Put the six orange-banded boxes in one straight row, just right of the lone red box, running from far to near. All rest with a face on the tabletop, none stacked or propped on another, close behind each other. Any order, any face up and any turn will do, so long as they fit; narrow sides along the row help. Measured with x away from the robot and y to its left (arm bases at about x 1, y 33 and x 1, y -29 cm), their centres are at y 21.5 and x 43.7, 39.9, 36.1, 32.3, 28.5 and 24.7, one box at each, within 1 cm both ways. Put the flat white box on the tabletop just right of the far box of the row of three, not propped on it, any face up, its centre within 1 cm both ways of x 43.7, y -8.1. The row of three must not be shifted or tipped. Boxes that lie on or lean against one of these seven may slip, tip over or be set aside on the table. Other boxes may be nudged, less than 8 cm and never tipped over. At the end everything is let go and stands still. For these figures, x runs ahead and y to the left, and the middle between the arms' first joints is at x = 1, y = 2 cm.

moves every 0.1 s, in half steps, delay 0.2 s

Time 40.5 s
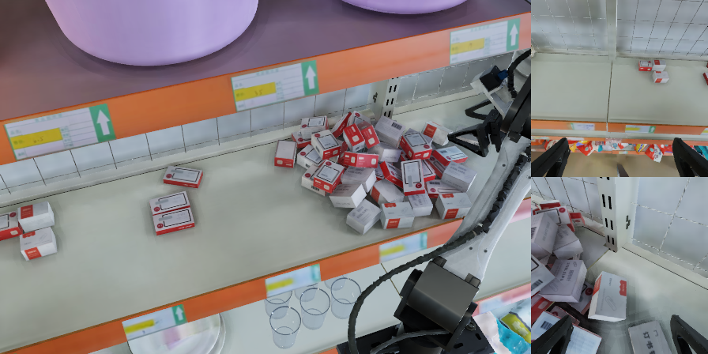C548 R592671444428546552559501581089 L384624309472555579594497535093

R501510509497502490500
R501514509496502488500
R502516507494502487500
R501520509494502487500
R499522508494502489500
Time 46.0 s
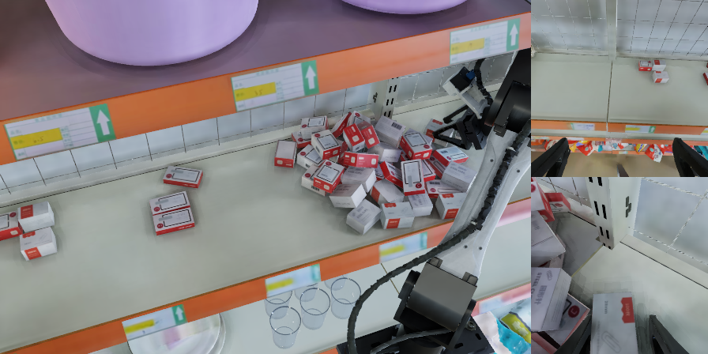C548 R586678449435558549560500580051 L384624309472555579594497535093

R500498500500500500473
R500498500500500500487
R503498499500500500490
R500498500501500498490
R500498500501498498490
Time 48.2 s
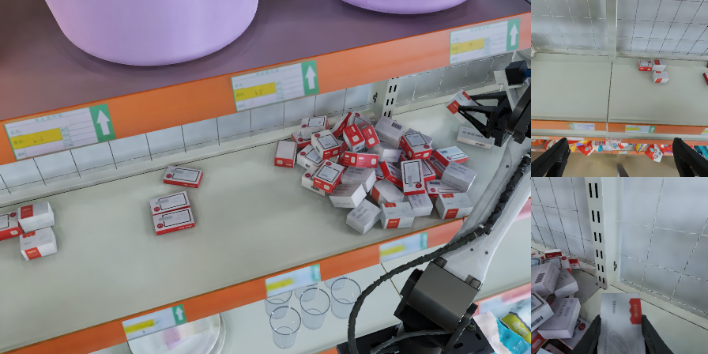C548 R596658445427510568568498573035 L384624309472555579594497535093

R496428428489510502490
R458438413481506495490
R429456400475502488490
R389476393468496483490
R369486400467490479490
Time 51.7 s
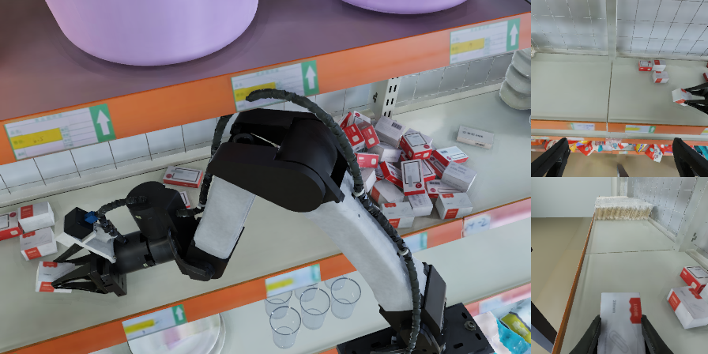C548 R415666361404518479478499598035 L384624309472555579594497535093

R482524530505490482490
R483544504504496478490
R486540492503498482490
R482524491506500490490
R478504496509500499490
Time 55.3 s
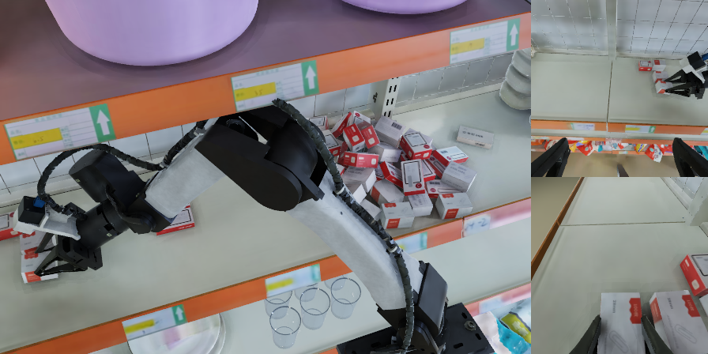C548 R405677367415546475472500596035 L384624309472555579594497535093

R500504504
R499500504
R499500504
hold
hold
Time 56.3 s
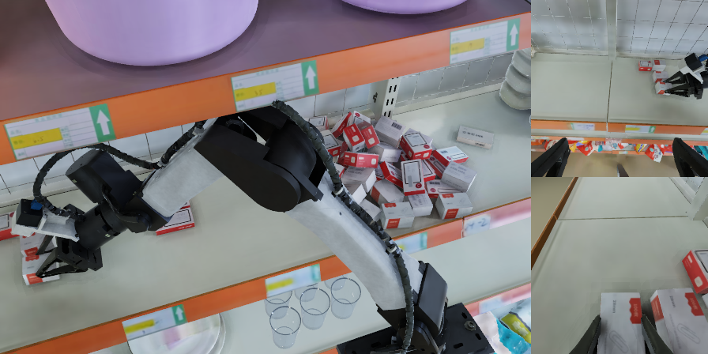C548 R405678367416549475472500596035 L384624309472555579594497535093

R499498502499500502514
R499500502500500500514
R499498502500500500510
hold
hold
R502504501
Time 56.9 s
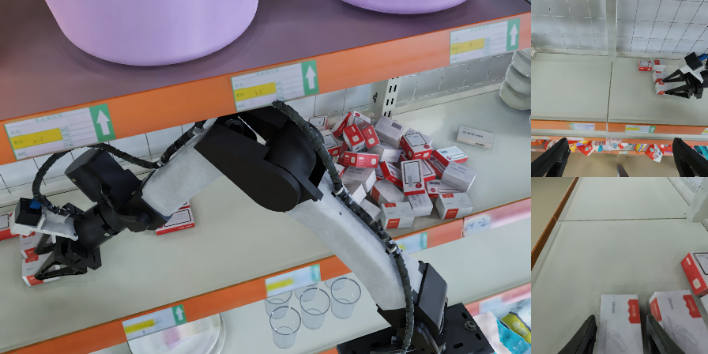C548 R405677367416548475472500596047 L384624309472555579594497535093

R506458513498500516500
R507412526498500533500
R513406522496498539500
R519402522494500538500
R518400515494498538500
R519404507495496536500
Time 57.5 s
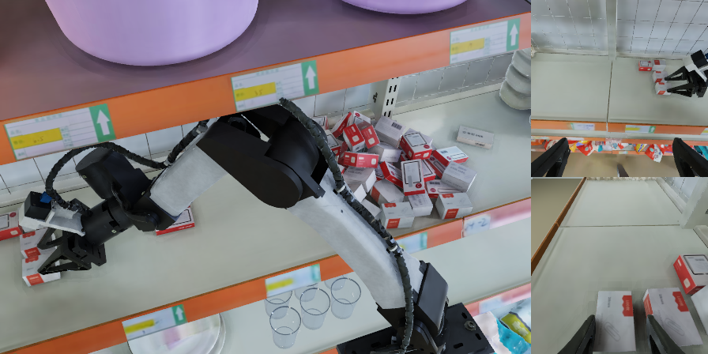C548 R407674370412540475472499596047 L384624309472555579594497535093

R518410509496498537500
R519412512499500536500
R516408508503512542500
R512402502505520547500
R520402497512538552500
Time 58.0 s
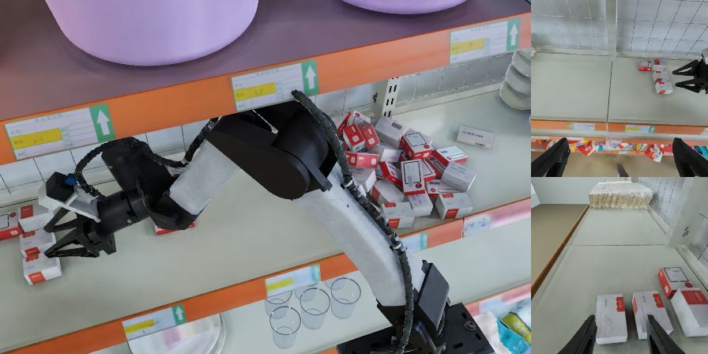C548 R410667372406525475474497596047 L384624309472555579594497535093

R530402499515554555500
R551414483519560546500
R568420479519564539500
R598426484516560525500
R621432491511558515500
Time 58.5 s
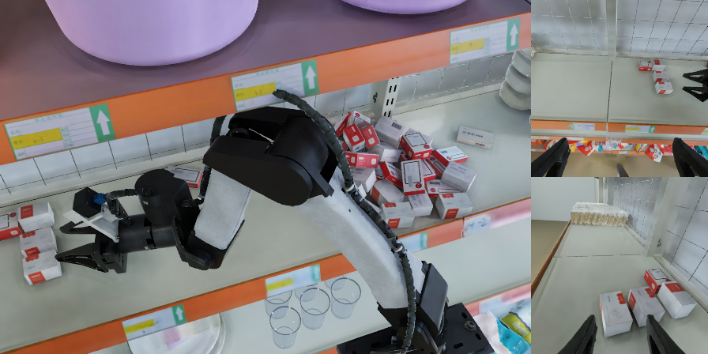C548 R419666368401511501499487599047 L384624309472555579594497535093

R651444520509554499500
R668454541506550490500
R673460556506540483500
R671472562503532480500
R667482568502528477500
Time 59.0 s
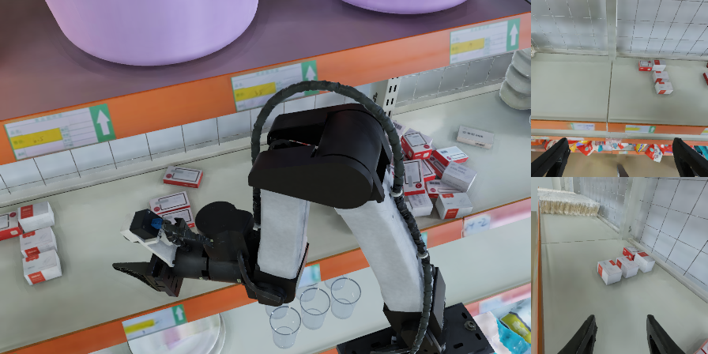C548 R448662367406517529525482595047 L384624309472555579594497535093

R662494564499524476500
R659500561496522477506
R658508557493520478506
R659516548489522479507
R656522541486522480505
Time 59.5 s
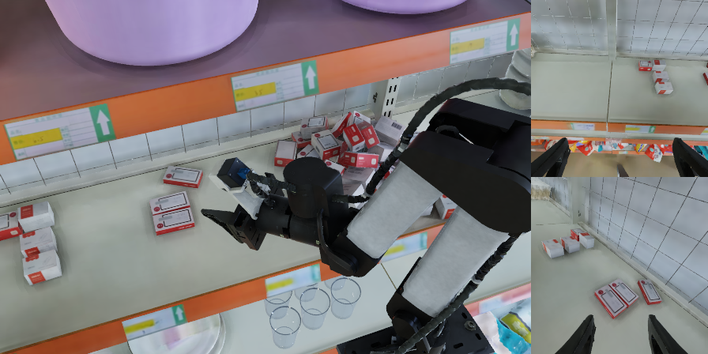C548 R482652387418522553547475584052 L384624309472555579594497535093

R656526528481526482506
R657528520479528483500
R654528506475530486506
R647524501476532491500
R645538490467536496506
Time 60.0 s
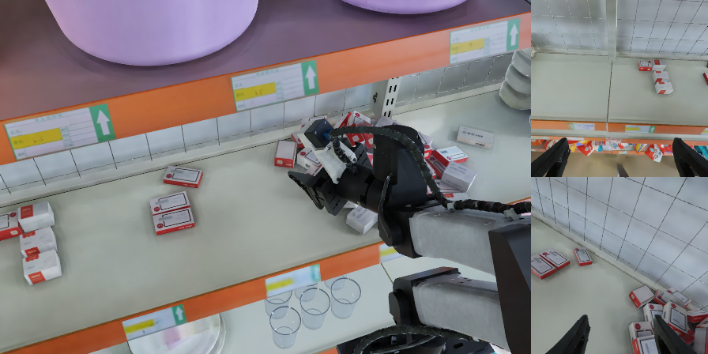C548 R519651401440531574569473567061 L384624309472555579594497535093

R648554482461540502500
R649562469459544508500
R645556462462546511500
R629546453470542512500
R619536454477538510500
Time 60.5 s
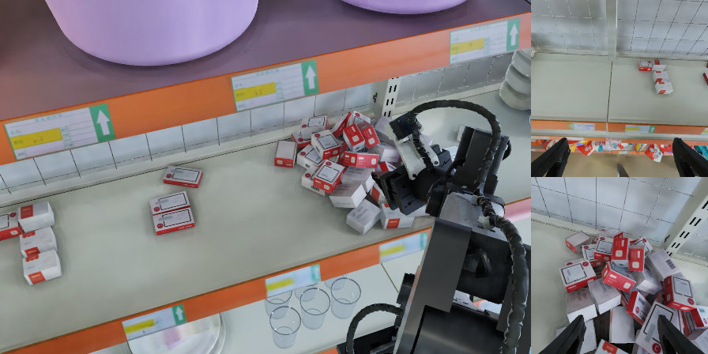C548 R556659400472549583591485539067 L384624309472555579594497535093

R601536455479534509500
R590536460482534508500
R569530477486526503500
R561522491490520498500
R533518502492510499500
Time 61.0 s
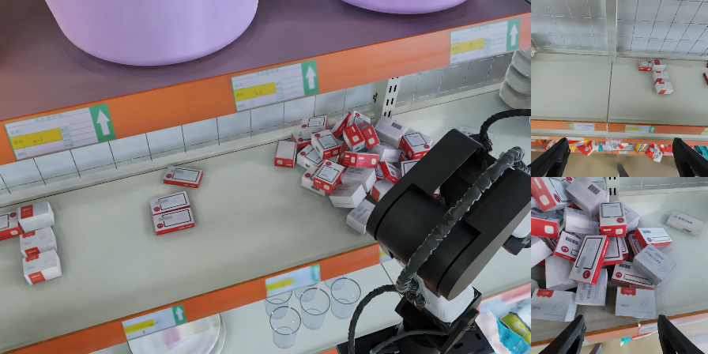C548 R580669392492562578599498512067 L384624309472555579594497535093

R513518505493504502500
R503510503
hold
R501496503
R499494504
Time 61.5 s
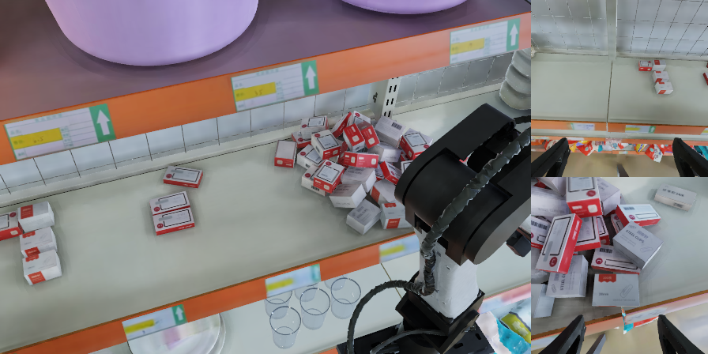C548 R584673392494566575600500508067 L384624309472555579594497535093

R499494504
R497494501
R499494502
R500496500
hold
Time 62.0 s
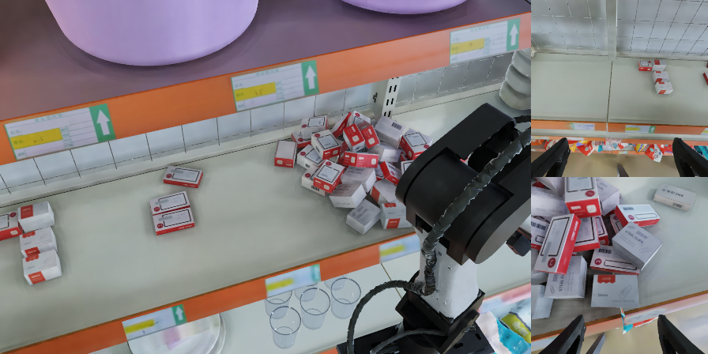C548 R584673392494566575600499508067 L384624309472555579594497535093

hold
hold
R499504508500502500500
R502510518501504498500
R500518523
R498528521
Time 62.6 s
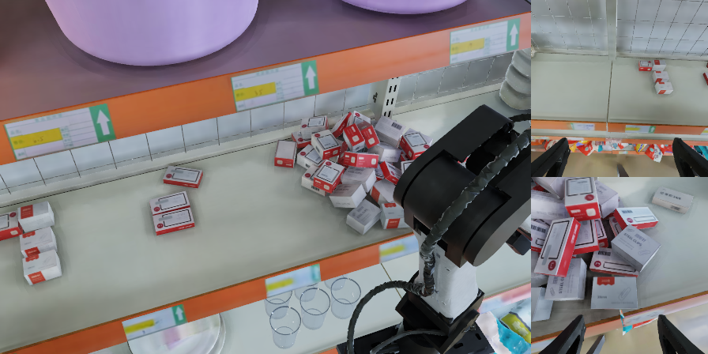C548 R584672394495565576600498508067 L384624309472555579594497535093

R496536516
R495538513499502502500
R495536509499502502500
R493534506499500504500
R495522502
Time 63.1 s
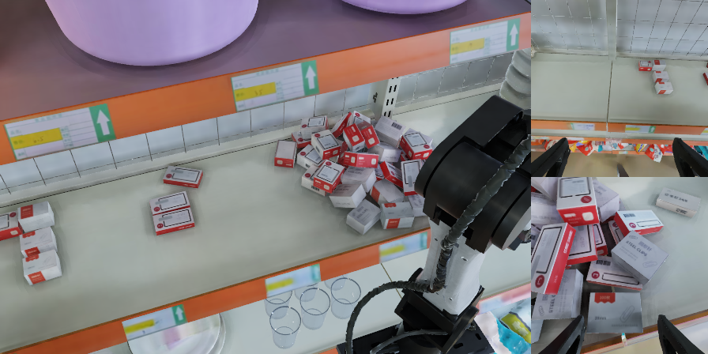C548 R583677398495565576600499508067 L384624309472555579594497535093

R496516499
R495510496
R493512495
R494514493
R492514493
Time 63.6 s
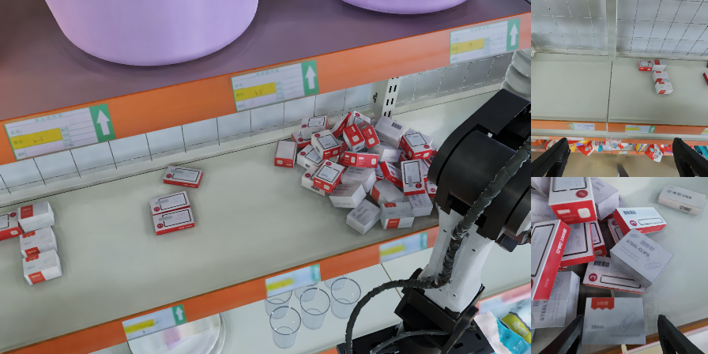C548 R583678399495565576600499508067 L384624309472555579594497535093

R494514493
R496510494
R499504497
hold
hold
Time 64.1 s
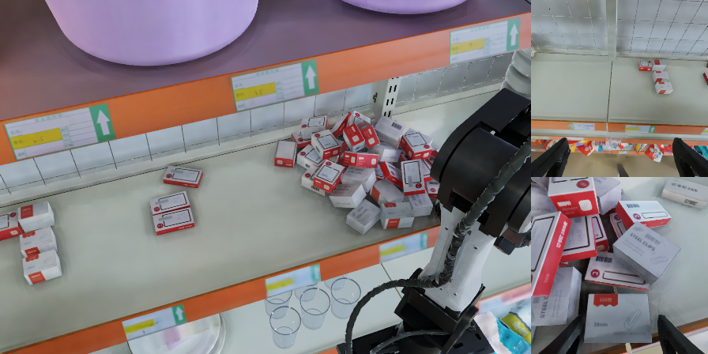C548 R582679398494565575600500508067 L384624309472555579594497535093

R500500500498500499472
R500500500498500499472
R500500500500500500485
R500500500500500500491
R500500500500500500490
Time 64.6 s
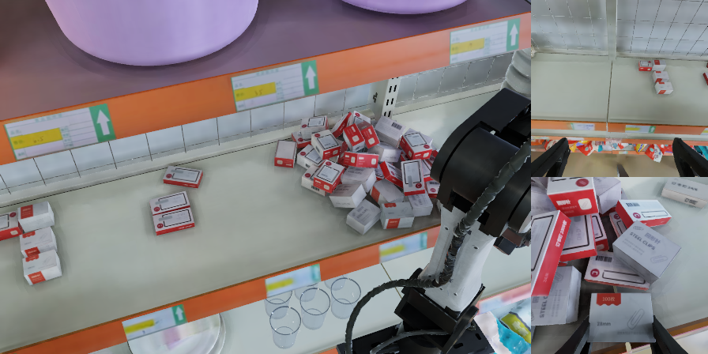C548 R582679398494566575600500508050 L384624309472555579594497535093

R498500499500500500490
R504468506504500495490
R508438512507500492490
R513426505507500492490
R517426500507502494490
R519442495493508497490
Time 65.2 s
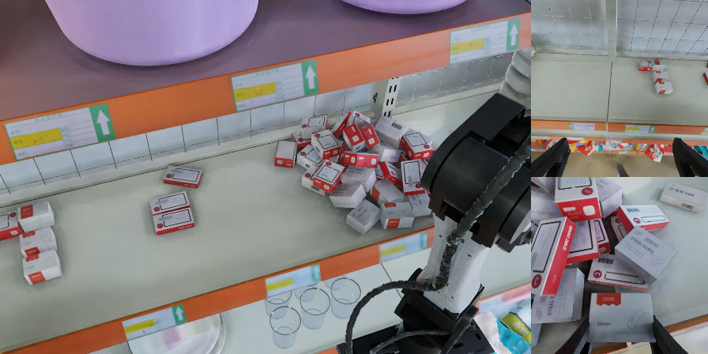C548 R583674399496564577600496508050 L384624309472555579594497535093

R520454493482514502490
R535438509477526498490
R545426522477534498490
R512422524481532499490
R485428518485530501490
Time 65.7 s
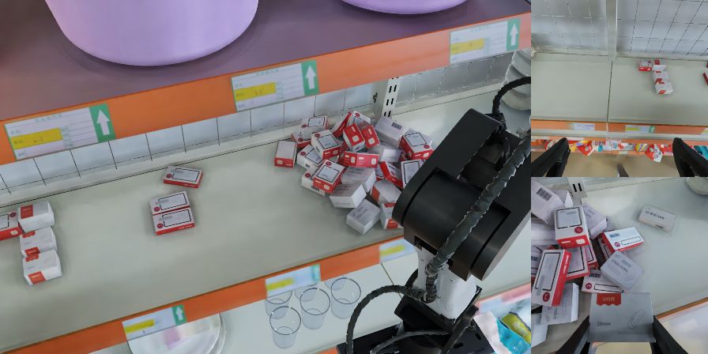C548 R587662401504569572600493500050 L384624309472555579594497535093

R431444501485522505490
R403452491484518507490
R376460482486512508490
R365464478488510508490
R356476473488506508490
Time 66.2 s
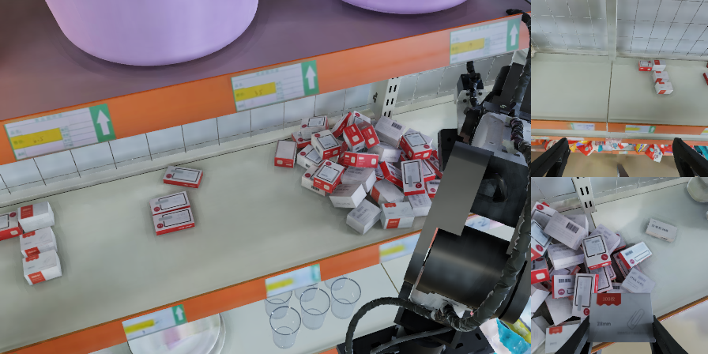C548 R570652404506576565600494498050 L384624309472555579594497535093

R359484471491506507490
R358504469488504504490
R357520471487504501490
R351516475495504502490
R344502481504504506490
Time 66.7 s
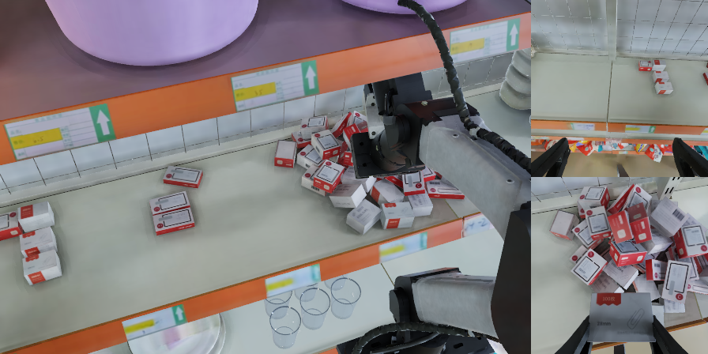C548 R533653396494583556599497515050 L384624309472555579594497535093

R340494477512504507490
R337482478517506511490
R334482475519508512490
R335488471518508514490
R343494463520510510490
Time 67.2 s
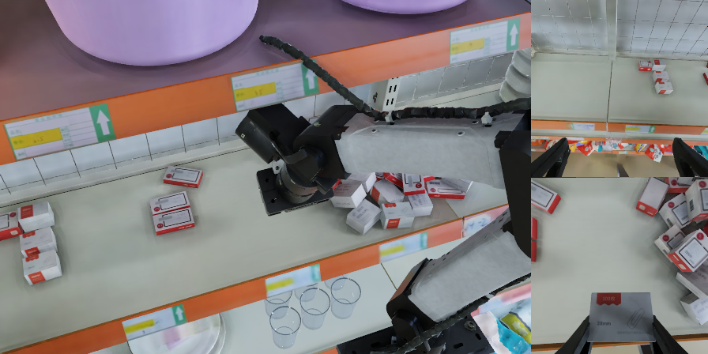C548 R498660385489586550595495529050 L384624309472555579594497535093

R349496459519510507490
R349496457521510508490
R350496455522510509490
R353496454524510509490
R353498452524510509490
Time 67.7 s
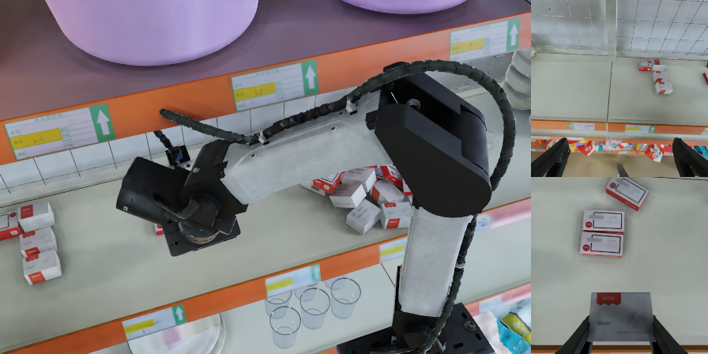C548 R464664371484582554594495534050 L384624309472555579594497535093

R358502456524510511490
R363504460525510512490
R379510470525510512490
R389516477525510512490
R410518489524510509490
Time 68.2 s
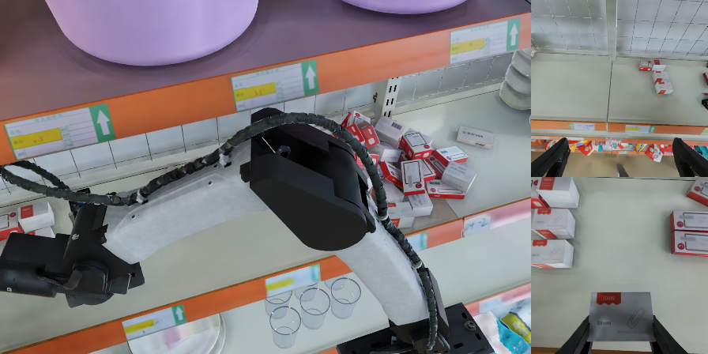C548 R431668357477576561594500535050 L384624309472555579594497535093

R420518495522510509490
R443524504520508503490
R460528510519508501490
R478522517516508498490
R485514522513508499490
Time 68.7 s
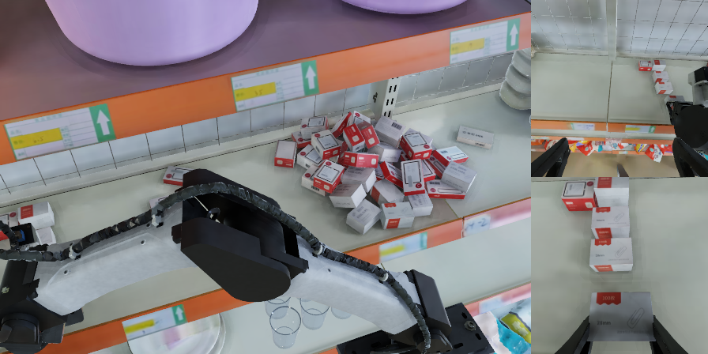C548 R413676353474570567594503534050 L384624309472555579594497535093

R492500521513506499490
R497492520513506501490
R501490520513506501490
R503492520511506500490
R504492519511506500490
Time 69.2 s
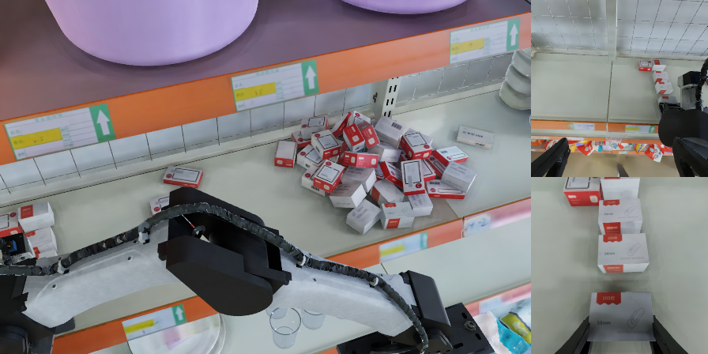C548 R411678353475569568594502533050 L384624309472555579594497535093

R504494519511506500490
R502494516509504499490
R503498514507504498490
R501498509
R501500503
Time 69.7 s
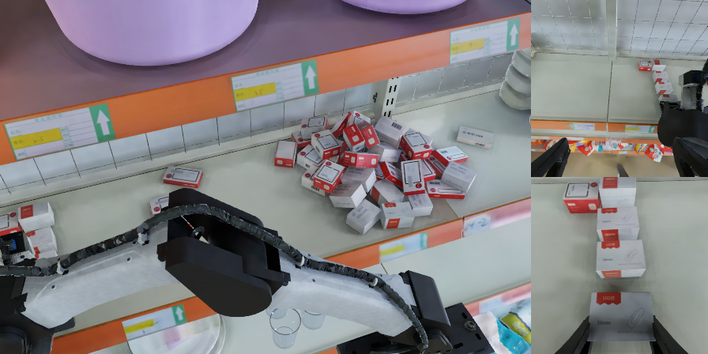C548 R411678355476566571595501532050 L384624309472555579594497535093

hold
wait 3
R495504509498498499490
R489506517498496499490
R484508524
R479510533
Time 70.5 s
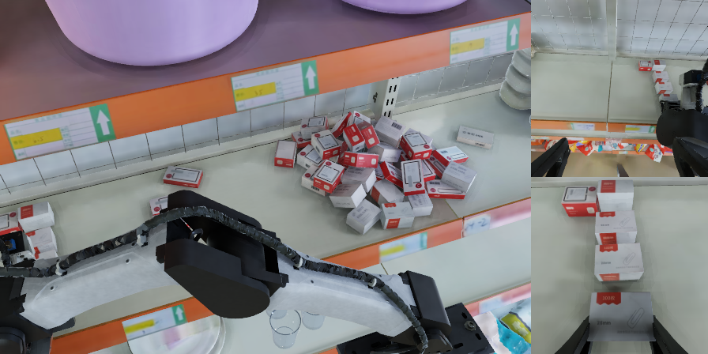C548 R411677355476565572595500531050 L384624309472555579594497535093

R476510534498494499490
R475508531497492501490
R475506527497492501490
R475504527495492502490
R478506524495492502490
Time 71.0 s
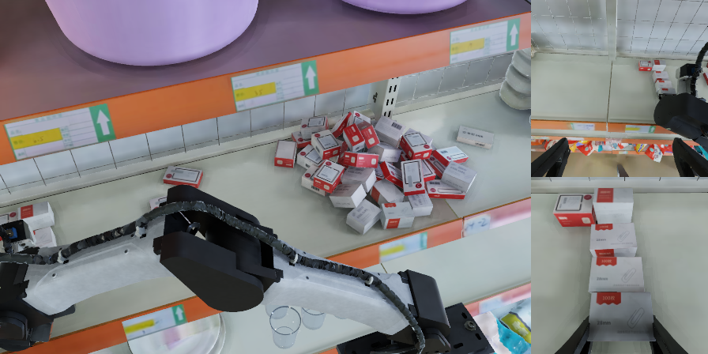C548 R409679362477564573595499531050 L384624309472555579594497535093

R481506523495494502490
R482504514495494502490
R485504505496494500490
R485504499495494502490
R486504497495494502490
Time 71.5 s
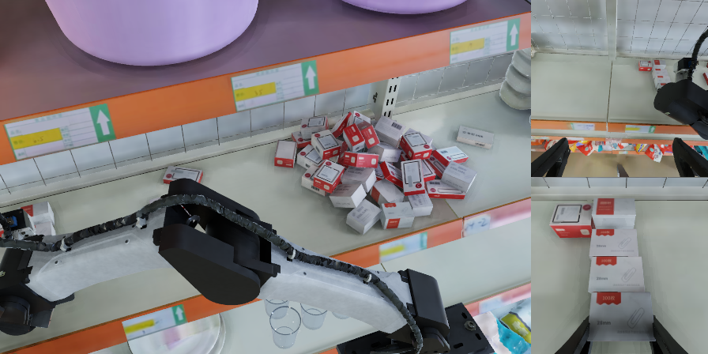C548 R408679367477564573595499531050 L384624309472555579594497535093

R488504498495494502490
R488504498495496502490
R490502498
R494502500
R496500500
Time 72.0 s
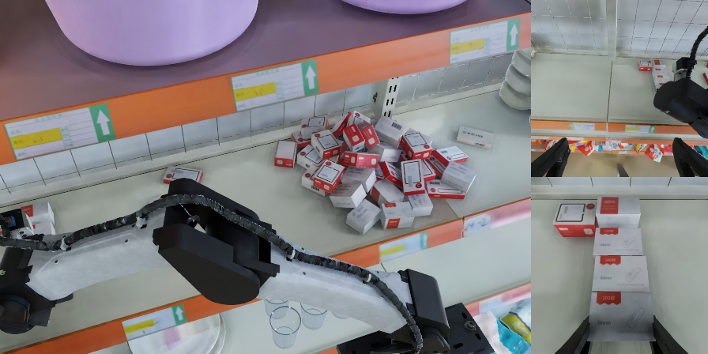C548 R407679366475565571594500533050 L384624309472555579594497535093

hold
hold
hold
hold
hold
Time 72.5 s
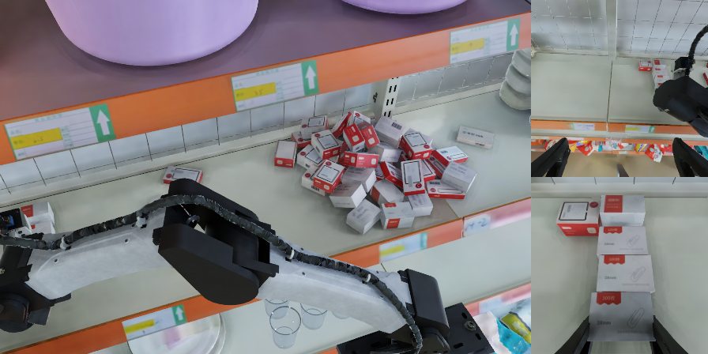C548 R406680366474566571594501534050 L384624309472555579594497535093

R502500501502500501520
R502500501502500501520
R502500501501500498514
R506502500
R506502500
